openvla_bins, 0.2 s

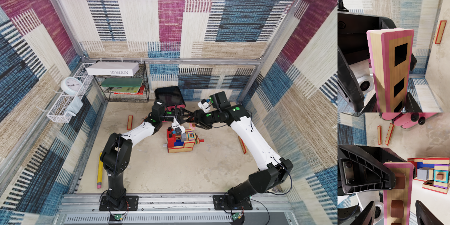R 124 53 757, -68 25 69, 72 41 56, 57. L 120 19 790, 100 0 1, -1 62 78, 33. Camera 911, 1 -63 -78

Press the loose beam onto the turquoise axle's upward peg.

128 128 128 128 128 128 164 128 128 128 128 128 128 0
